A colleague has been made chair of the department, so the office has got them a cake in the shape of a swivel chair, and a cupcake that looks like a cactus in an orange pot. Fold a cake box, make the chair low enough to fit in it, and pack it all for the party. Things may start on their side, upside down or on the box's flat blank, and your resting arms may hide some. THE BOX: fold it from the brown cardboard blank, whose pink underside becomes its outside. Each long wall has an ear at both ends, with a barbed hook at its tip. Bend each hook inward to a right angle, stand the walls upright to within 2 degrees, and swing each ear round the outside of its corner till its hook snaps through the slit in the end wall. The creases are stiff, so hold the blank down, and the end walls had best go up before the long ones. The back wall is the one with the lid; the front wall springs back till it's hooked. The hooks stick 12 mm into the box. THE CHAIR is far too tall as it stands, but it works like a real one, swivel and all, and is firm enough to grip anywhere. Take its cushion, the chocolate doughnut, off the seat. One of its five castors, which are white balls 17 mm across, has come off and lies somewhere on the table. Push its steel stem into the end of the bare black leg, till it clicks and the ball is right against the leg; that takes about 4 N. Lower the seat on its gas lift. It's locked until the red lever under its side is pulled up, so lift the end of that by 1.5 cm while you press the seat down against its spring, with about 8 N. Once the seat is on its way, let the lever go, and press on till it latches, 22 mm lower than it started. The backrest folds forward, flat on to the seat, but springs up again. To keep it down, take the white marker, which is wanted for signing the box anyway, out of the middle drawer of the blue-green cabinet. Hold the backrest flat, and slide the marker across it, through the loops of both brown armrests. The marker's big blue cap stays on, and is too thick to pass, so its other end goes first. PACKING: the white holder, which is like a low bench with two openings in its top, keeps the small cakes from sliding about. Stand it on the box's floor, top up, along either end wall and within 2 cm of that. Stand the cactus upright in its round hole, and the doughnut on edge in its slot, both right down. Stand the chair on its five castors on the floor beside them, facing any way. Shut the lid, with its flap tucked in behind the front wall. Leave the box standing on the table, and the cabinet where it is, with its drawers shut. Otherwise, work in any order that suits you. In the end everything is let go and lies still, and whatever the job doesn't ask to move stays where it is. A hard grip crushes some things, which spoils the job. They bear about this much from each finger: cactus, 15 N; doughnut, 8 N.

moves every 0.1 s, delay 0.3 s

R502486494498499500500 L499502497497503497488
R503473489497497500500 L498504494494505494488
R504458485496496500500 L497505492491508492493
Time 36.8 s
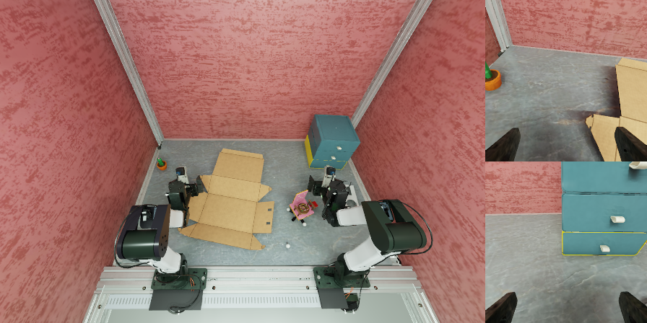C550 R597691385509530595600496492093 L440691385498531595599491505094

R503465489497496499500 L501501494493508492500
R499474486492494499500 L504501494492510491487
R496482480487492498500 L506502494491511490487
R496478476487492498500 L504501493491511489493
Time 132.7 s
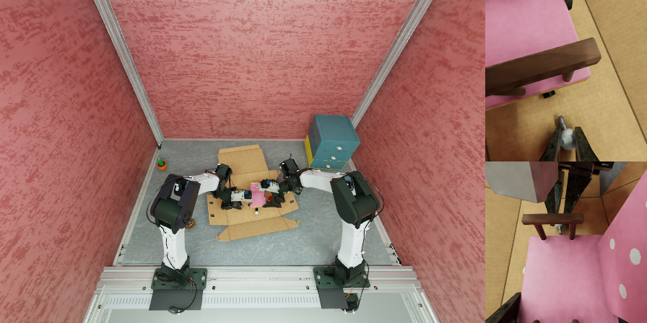C550 R525705363424564489485500599078 L500713357556582490486498401016

L502494503
L502494503
L501496502
L501499502
L501501502
L501503501
L500506500
L500508499
L499508497
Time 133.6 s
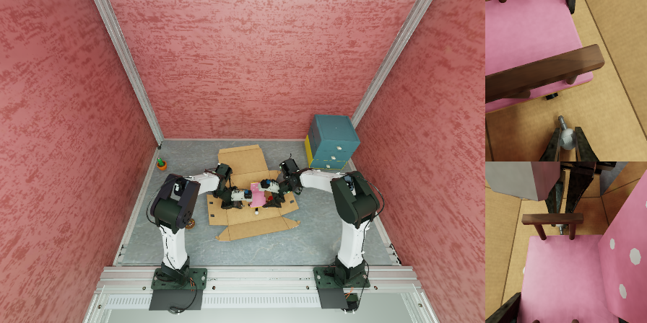C550 R525705363424564489485500599078 L501713358557582491485500401016

L498508495
L498509494
L498508494
L498508494
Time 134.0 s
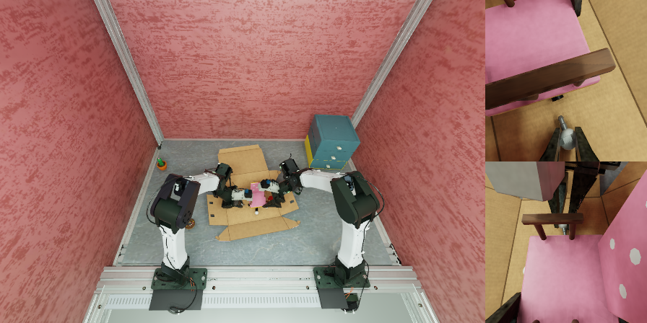C550 R525705363424564489485500599078 L501712359558581493485502401016

L498508494
L498508494
L498508494
L498508494
L498507495
L499504497
hold
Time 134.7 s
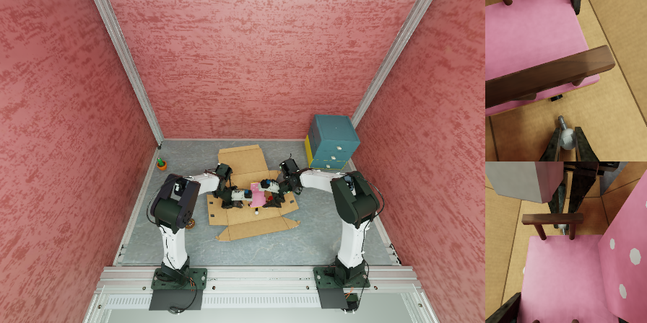C550 R525705363424564489485500599078 L501713359558581493485502401016

hold
L500500500500499500514
hold
hold
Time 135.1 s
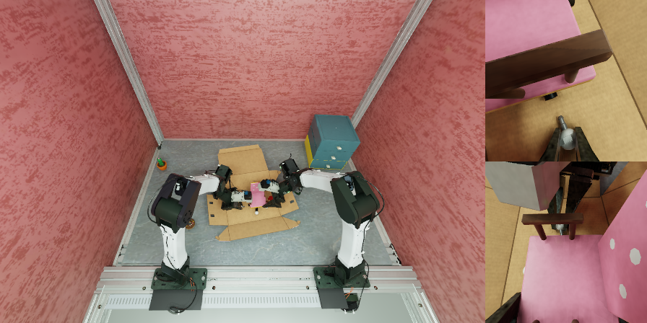C550 R525705363424564489485500599078 L501715358557581492485500401016

L500500499500499500491
L500500499500499500490
L500499499500500500494
hold
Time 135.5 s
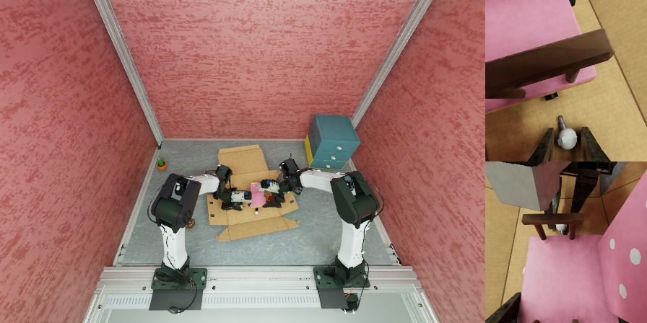C550 R525705363424564489485500599078 L501715358558581492485501401027

hold
hold
L499499501501499501511
L499499501501499501511
L499499501501499501506
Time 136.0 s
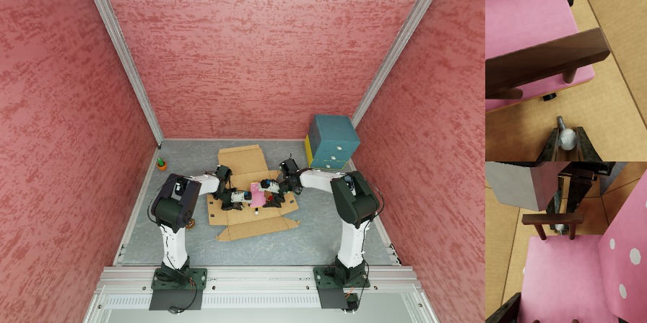C550 R525705363424564489485500599078 L501715358558581492485500401020

hold
hold
L498499501
L498499501500492498500
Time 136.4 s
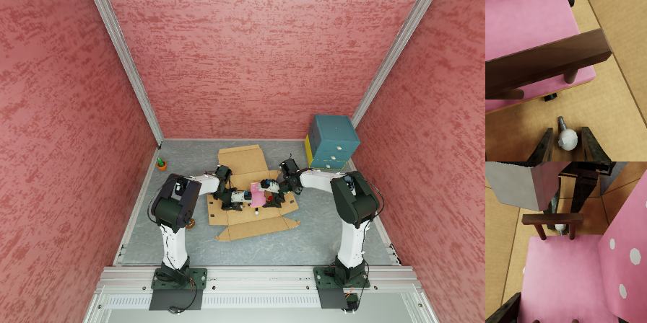C550 R525705363424564489485500599078 L501715358558581492485501401030

L498499502500485495500
L499498502500479493500
L501498504500476492500
L503498505500475491500
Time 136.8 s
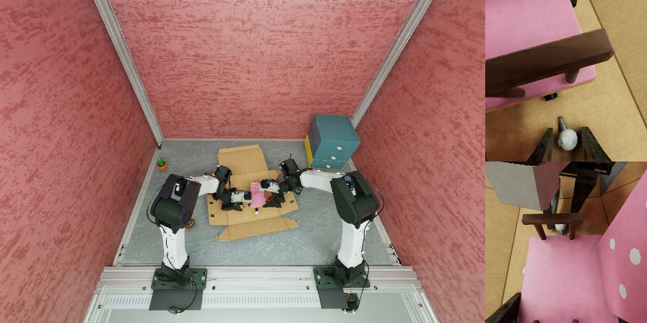C550 R525705363424564489485500599078 L501715358559581493487501401030

L503497508500475491500
L503497509500481493500
L503498509500488496500
L503498509501494499500
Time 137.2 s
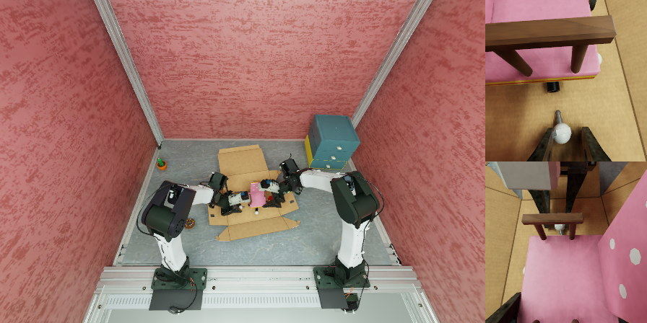C550 R525705363424564489485500599078 L500715356565576508512500401030

L502499507502497500500
L502499506
L502499505
L502499504
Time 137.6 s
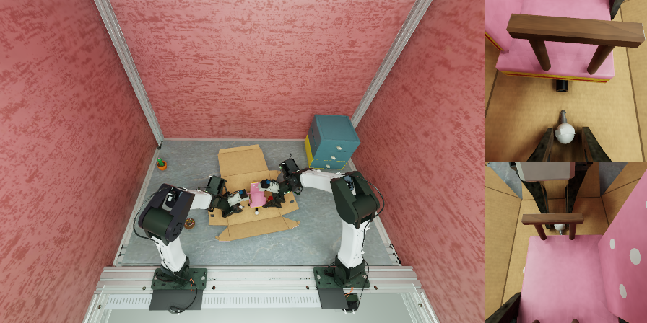C550 R525705363424564489485500599078 L500715357567573514523498403030

L502499504
L502499504
L502499504
L502499504
L502499504
L502499503
L502499502
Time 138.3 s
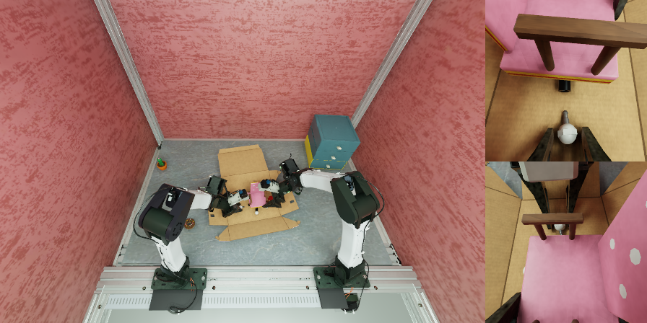C550 R525705363424564489485500599078 L500715357567573516524498403030

L502499502
L501499501
L501499502
L501499502
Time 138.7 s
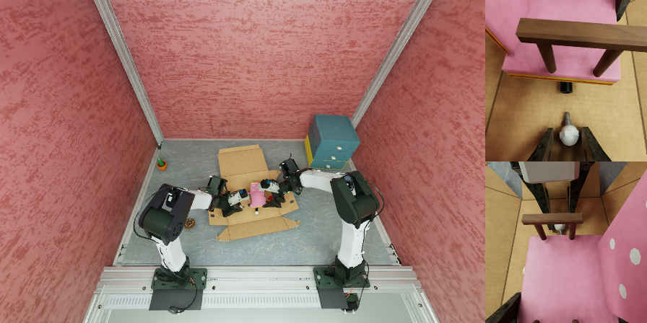C550 R525705363424564489485500599078 L500715358566573516524500403030

L501499502
L501499502
L501499502
L501499501
L501499502
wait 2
L501499501500500500493
L502499501500500500493
L502499502500500500488
L502499502500500500492
L501499502
L501499502
L501499502
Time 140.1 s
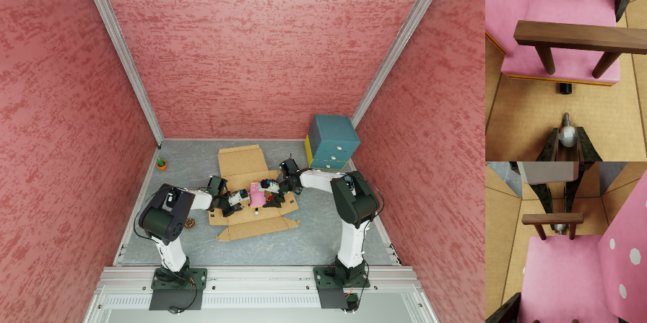C550 R525705363424564489485500599078 L501715358566573516524500403019

L501499502
L501499502500500500492
L501499502500500500492
L501500502500500500493
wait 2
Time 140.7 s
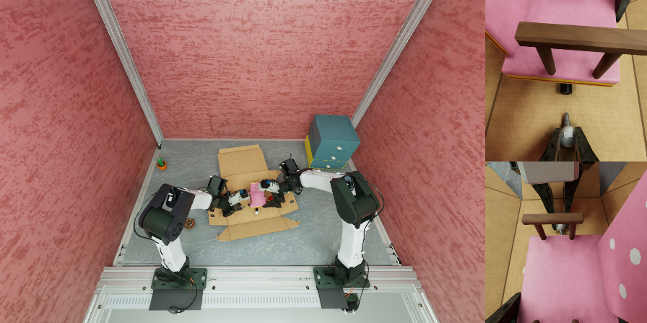C550 R525705363424564489485500599078 L501714358566573517524500403016

hold
hold
hold
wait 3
L501499500501501495490
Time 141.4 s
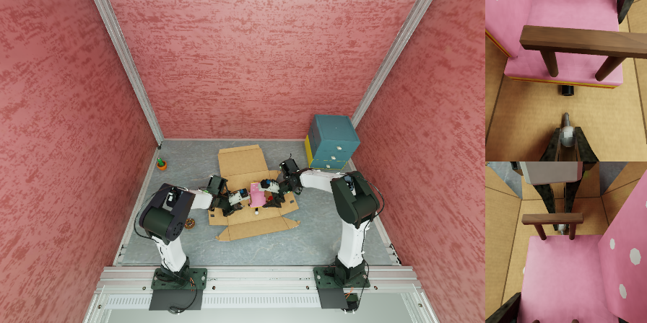C550 R525705363424564489485500599078 L501714358566573517524500403016

L501497501502503489490
L502496501503505484490
L502496498503507481490
L504494496504508479490
L506491496506509478490
L505492495505508483490
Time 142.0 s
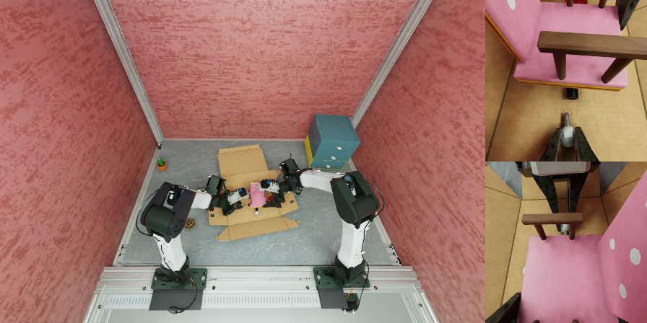C550 R525705363424564489485500599078 L501714360572567517524499403016

L504492495504506488490
L503492495503505493490
L501494494502504495490
L500497493501503497490
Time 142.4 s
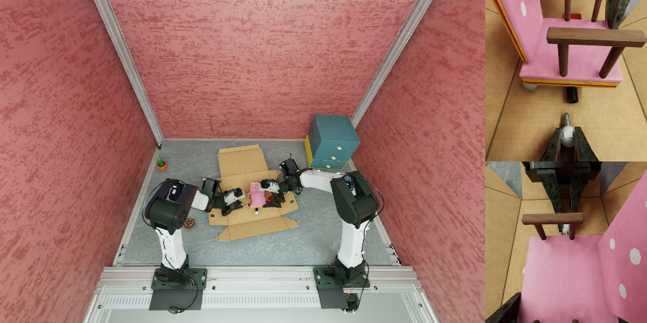C550 R525705363424564489485500599078 L502714360582555515520498402016

L499498494501502497490
L499498494501502497490
L499499494500502497490
L499499493500502498490
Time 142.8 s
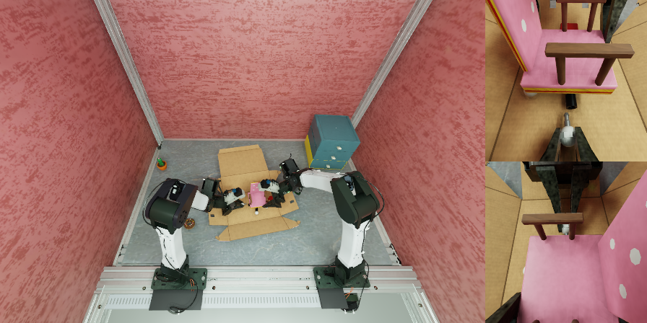C550 R525705363424564489485500599078 L503713361584552515518499402016

L498500493499502498490
L498500493499502498490
L498500493499502498490
L498500493499502498490
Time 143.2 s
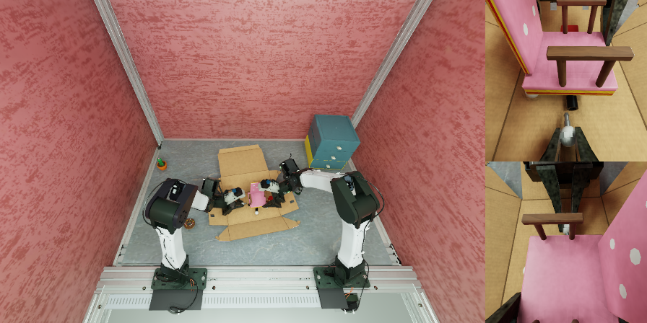C550 R525705363424564489485500599078 L503713361585551515517500402016

L498500493499502498490
L498500493
L499500495
L500499497
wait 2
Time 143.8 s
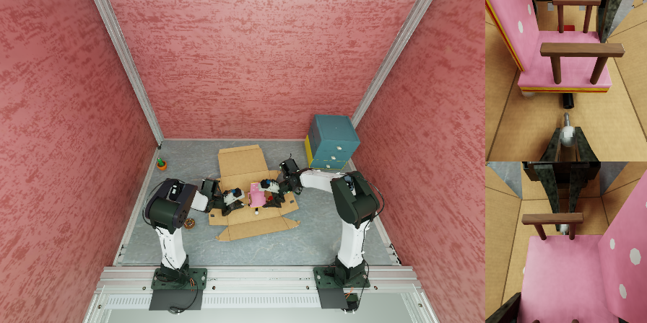C550 R525705363424564489485500599078 L503713360585550514516499401016

L502501499
L504504498501502500490
L504504498
L502504499
L502503500
L502503500
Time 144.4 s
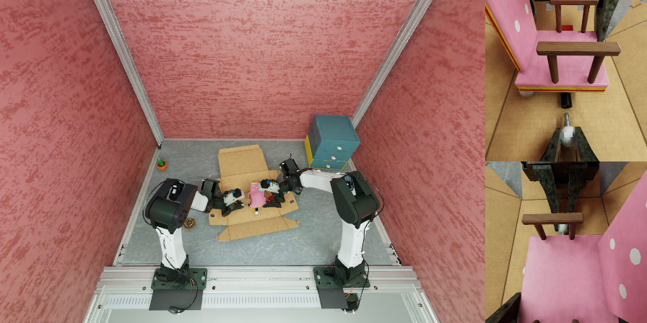C550 R525705363424564489485500599078 L503713359586550513516499401016

L502504500
L502504500
L501504500
L501505500
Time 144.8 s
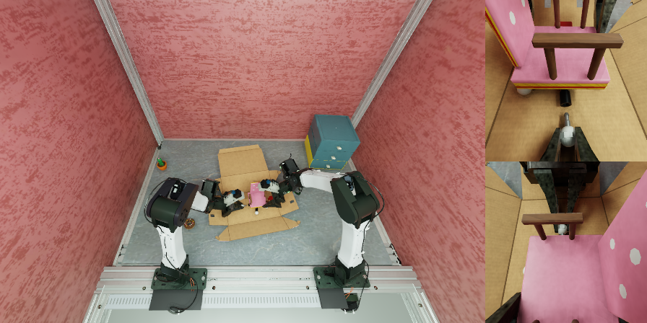C550 R525705363424564489485500599078 L503714359586550513515499401016

L500506500
L500508499
L500500500500500500490
hold
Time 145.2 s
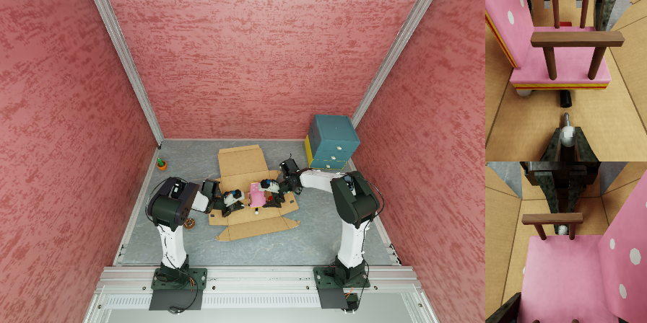C550 R525705363424564489485500599078 L503714359586549513515500401016

hold
hold
L502500499
L503500499
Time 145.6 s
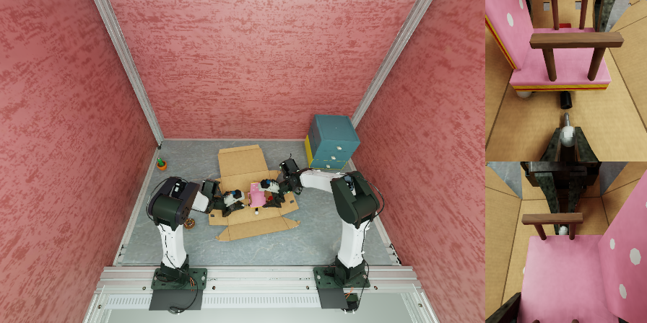C550 R525705363424564489485500599078 L503714359587548513514500401016

L504499499499500502490
L505499499
L505499499
L503499500
L502499502
L502499502
L502499502
L502499502
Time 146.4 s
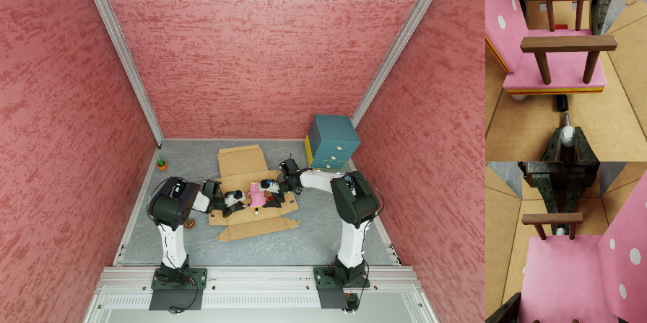C550 R525705363424564489485500599078 L504714359587548511513500401016

L502499502
L502499502
L501500502
L500499503
L499499503
L499499503
L499499504500498501490
L499499504
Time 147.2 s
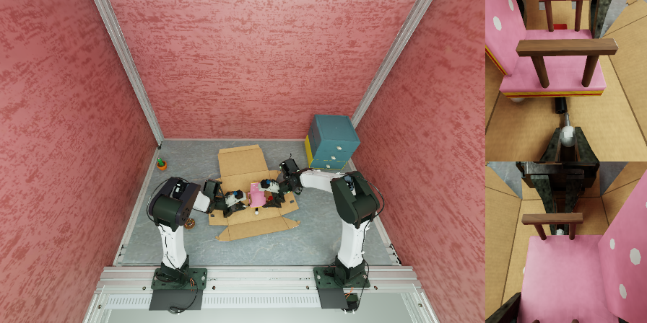C550 R525705363424564489485500599078 L505714358586549511513499401016

L498499505
L498499505
L498499505
L498499505
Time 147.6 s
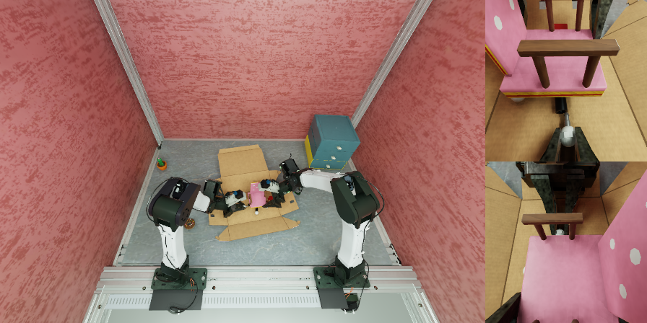C550 R525705363424564489485500599078 L505714358586550511513499401016

L498499505
L498499505
L499499504
L499499503
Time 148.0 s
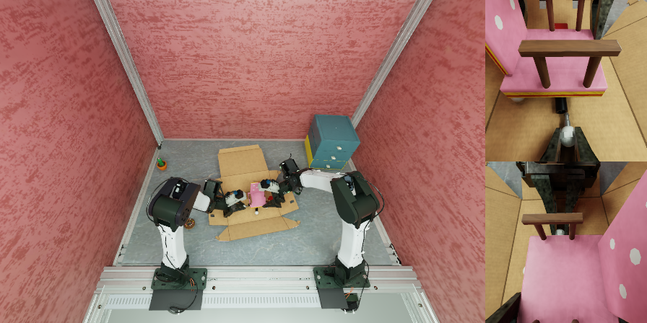C550 R525705363424564489485500599078 L505714358586550511513498401016

L500499502
L500499502
L500499502
L499499502
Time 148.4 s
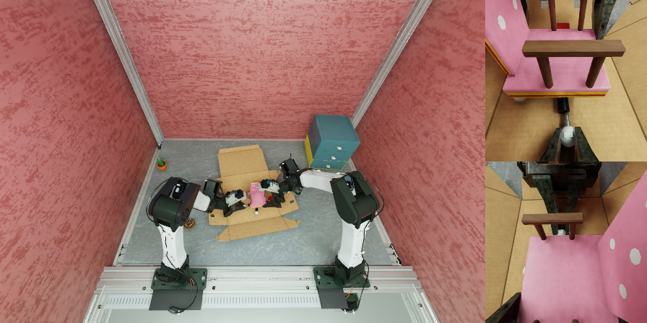C550 R525705363424564489485500599078 L505714359586550511514499401016

L499499502
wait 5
L502499501
L504499501
L505499502
L506498502
L506498502
L508499501
R499500498 L510497500501502498490
R498500496499499500500 L512496500502503497490
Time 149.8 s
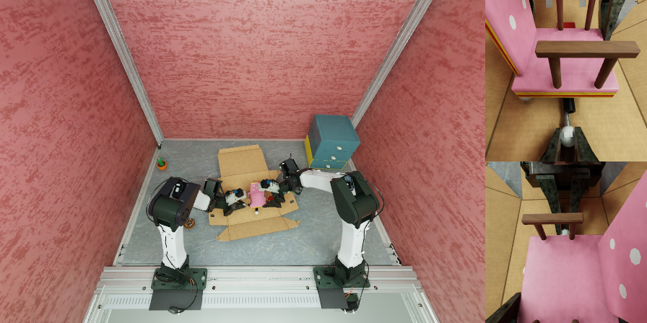C550 R525705363424564489485500599078 L505714360585551513516499401016

R497501495 L513494501503504496490
R495502493498498501500 L515492501504505496490
R494502492498498501500 L517491502505505495490
R493502490497497501500 L519489502506505495490
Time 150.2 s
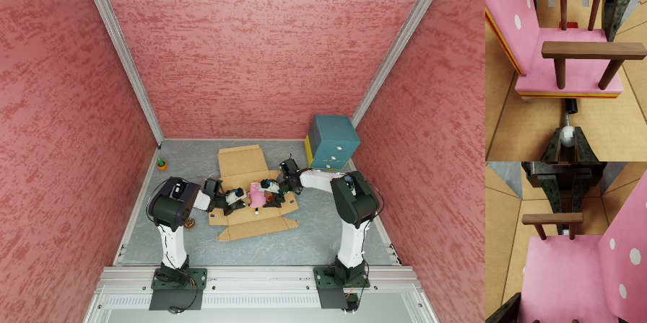C550 R525705363424564489485500599078 L505714361585551514517498401016

R493503489497497501500 L521488503507506494490
R491503487496496502500 L522486504508506494490
R490504486496496502500 L524485504509507494490
R489504484495495502500 L526483505510508493490
R489504484495495502500 L526483505510508493490
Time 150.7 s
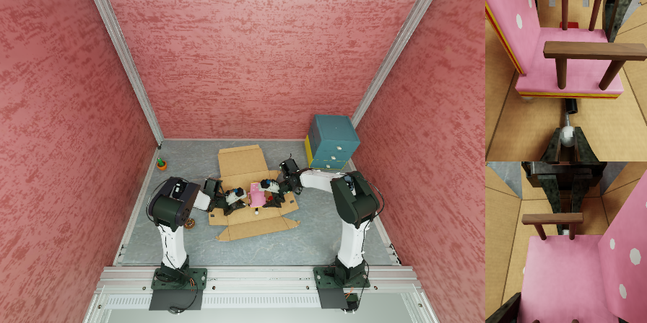C550 R525705363424564489485500599078 L505714361585552514517498402016

R489504484495495502500 L526483505510508493490
R489504484495495502500 L525483504509508493490
R489504484495495502500 L525483504509508493490
R489504484495495502500 L525483504509508493490
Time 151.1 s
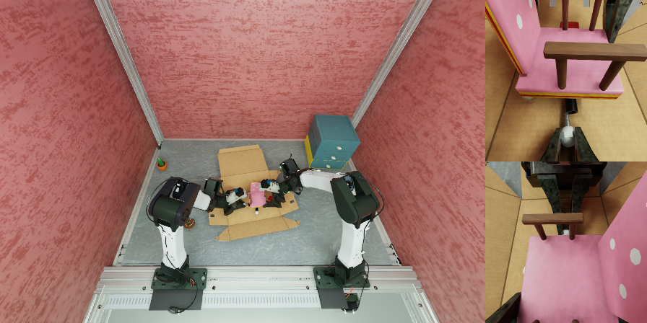C550 R525705364424564489486500599078 L505714361584552514518498402016

R489504484495495502500 L525483504509508493490
R489504484495495502500 L525483504510508493490
R489504484495495502500 L525483504510508493490
R491503487496496502500 L521485504509507493490
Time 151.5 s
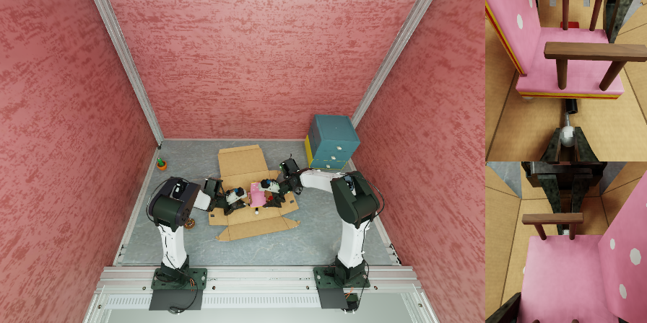C550 R525705364424564489486500599078 L505714361584552514518497402016

R493503490497497501500 L516487504508506494490
R495502493498498501500 L513488503507505495490
R497501495498499501500 L510490502506504496490
R499500498499499500500 L506491502505503496490
R500499500500500500500 L503493501504502497490
L499495500503502498490
L496496499502501499490
L494498498501500499490
L493499496500500500490
L494501494
L497499490500503499490
L500496488501506498490
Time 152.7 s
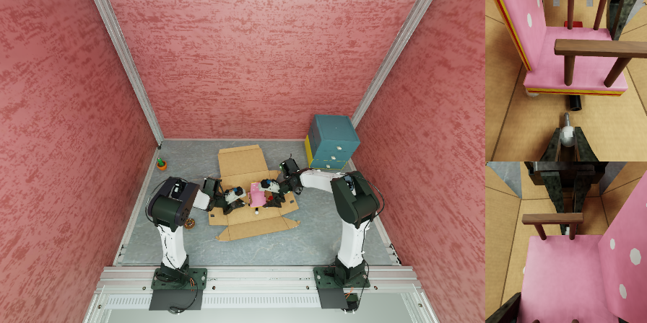C550 R525705364424564489486500599078 L504714362584552515519498402016

L503493487502508497490
L504493488502508497490
L504494489501507496490
L504494491500505496490
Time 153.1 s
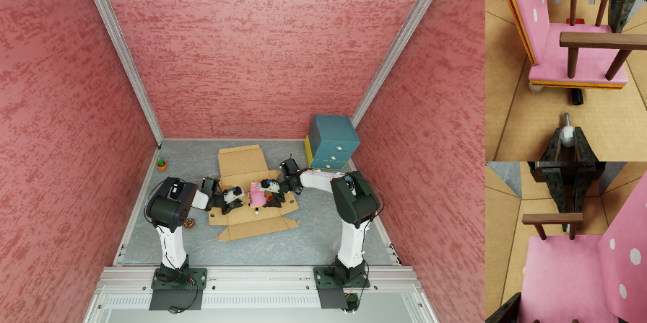C550 R525705364424564489486500599078 L502714362584553515519499402016

L504493493501505496490
L504494493501504496490
L504494494501504496490
L504494494501504496490
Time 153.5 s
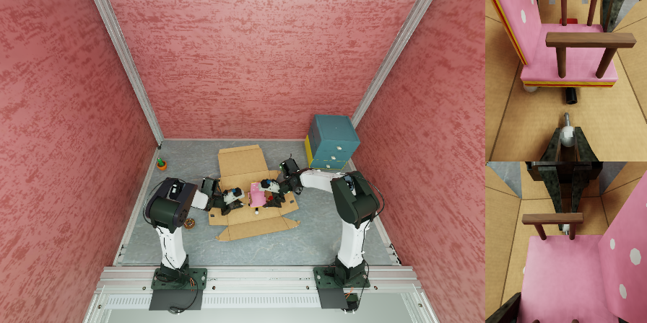C550 R525705364424564489486500599078 L502714361584553513516499401016

L504494494501504496490
L504494494501504496490
L504494494501504496490
L504494494501504496490
L503494495501503497490
L502496496501502498490
L501498497
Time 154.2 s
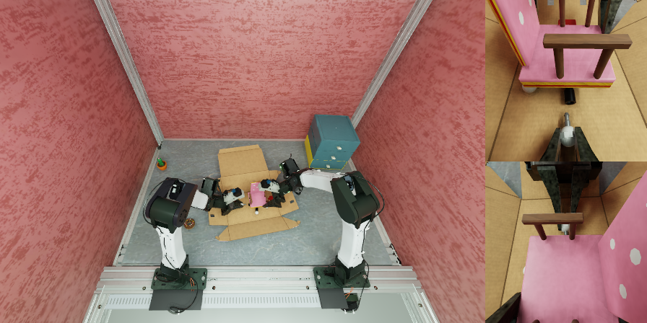C550 R525705364424564489486500599078 L502714360584552513516499401016

L501500497
L501501497
L501501497
L500501497
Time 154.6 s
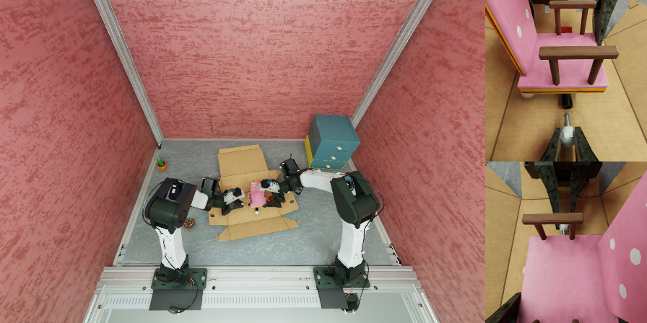C550 R525705364424564489486500599078 L503712360586550512514500401016

L500501497
L500501497
L501501497
L500501497
L501501497
L500501497
L501501497
L500501497
L502503497
L503505497
L504507497
L504509498
L505510497
L505512496497500501490
L505513496496500501490
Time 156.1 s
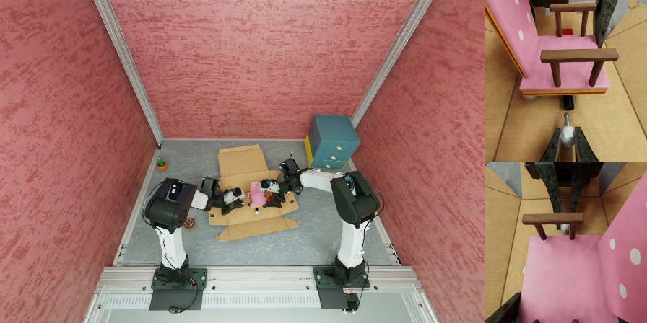C550 R525705364424564489486500599078 L503711360586549513513502401016

L504514496495500501490
L503513496495499501490
L503511497496499501490
L503510497497499501490
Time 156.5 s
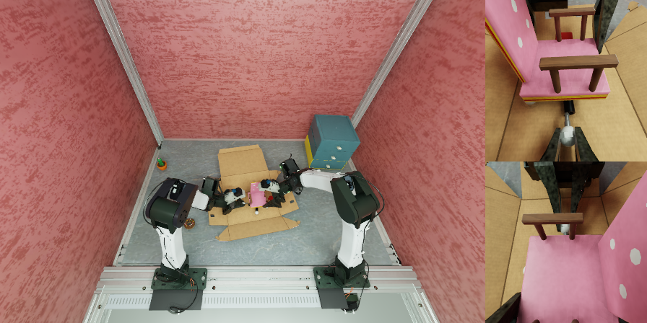C550 R525705364424564489486500599078 L504711361587548513513503401016

L502511497496500502490
L502511496496500502490
L501511496496500502490
L501511497496499502490
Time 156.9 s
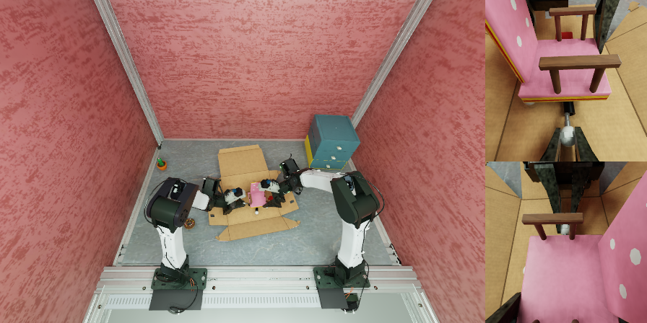C550 R525705364424564489486500599078 L505711361587548513513502401016

L501511497496499502490
L501511496496500502490
L501511497496500502490
L501511496496500502490
L501511497496499502490
L501511497496499502490
L501511497496499502490
L501511497496500502490
L501511497496500502490
L502511497496500502490
L502511497496499502490
L501511497496499502490
L501511497497500502490
L501511497497499502490
L501511497497499502490
L501511497497499502490
L501511497497499502490
L501511497497499502490
L501511497497499502490
L500510498497499502490
L500510498497499502490
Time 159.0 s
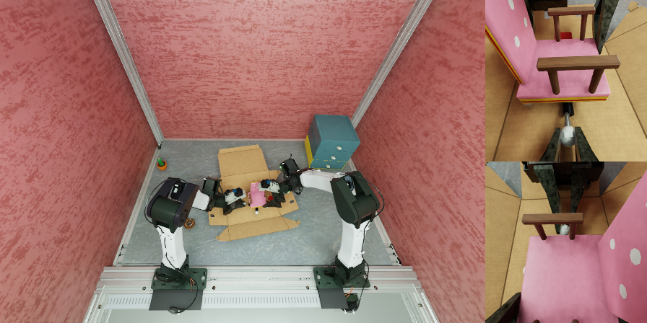C550 R525705364424564489486500599078 L505712360587548512513502401016

L499510498497499502490
L499510498497499502490
L499510498497499502490
L499510498497499502490
L500510498497499502490
L500508498497499502490
L500505499
L500503500
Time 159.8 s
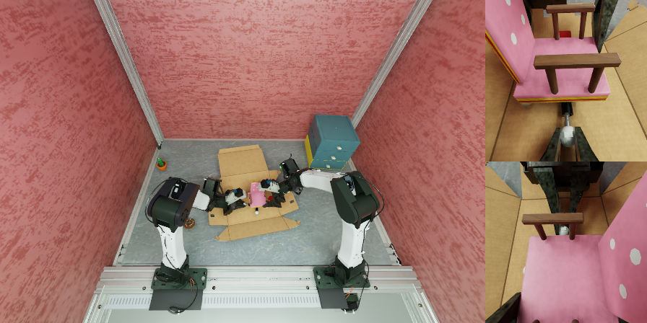C550 R525705364424564489486500599078 L505713360587548512513501401016

L500503500
L500503500
L500503500
L500504500
L500504500
L500503500
hold
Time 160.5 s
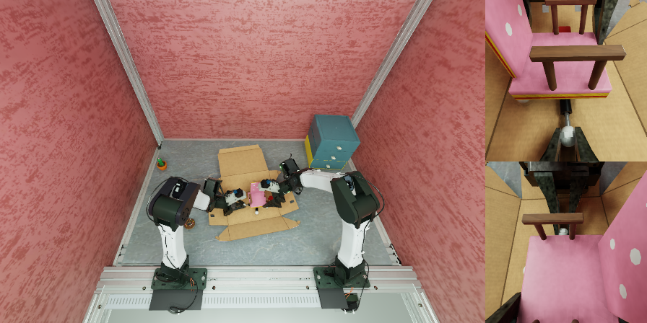C550 R525705364424564489486500599078 L505714360586549511513500401016

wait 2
L501500500
L502500501
L503500501
L504500501
L503500502
